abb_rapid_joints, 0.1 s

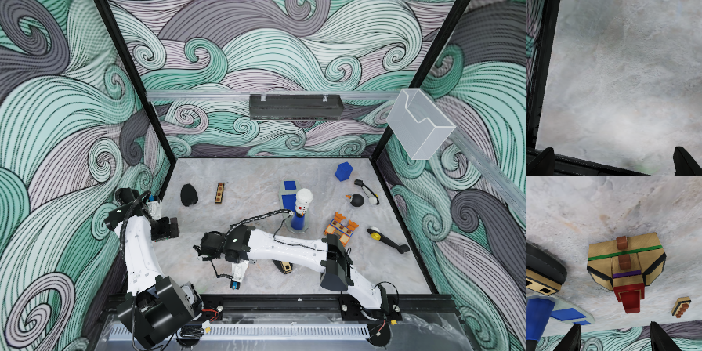R joints 78 132 128 -84 25 -90, 164 126 125, 42 -6 -90, 22 97 4, 52. L joints 34 67 64 -73 5 17, 196 412 170, 25 6 -97, 27 -96 0, 94. Camera -138 68 869, 66 -1 -75, 0 -100 0
T_ROB_R: MoveAbsJ [78.0,132.4,128.2,-83.6,24.9,-89.7], vmax, fine, tool0;
T_ROB_R: g_MoveTo 51.8;
T_ROB_L: MoveAbsJ [33.7,67.5,64.0,-72.8,4.7,17.4], vmax, fine, tool0;
T_ROB_L: g_MoveTo 93.8;

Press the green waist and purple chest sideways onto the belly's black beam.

T_ROB_R: MoveAbsJ [79.1,132.7,129.8,-81.6,28.7,-100.4], vmax, fine, tool0;
T_ROB_L: g_MoveTo 93.6;
